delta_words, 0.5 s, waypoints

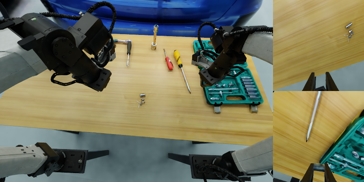R 292 495 256, 0 100 -5, 88 2 47, 20. L -129 394 207, 9 98 16, 89 -1 -45, 19. Camera 575, -1 91 41, 100 2 0

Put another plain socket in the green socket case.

R right 131 up 6 away 35 tipaway 2 cw 21 close 4 L right 115 down 81 near 7 tipnear 7 cw 10 tipleft 5 close 1
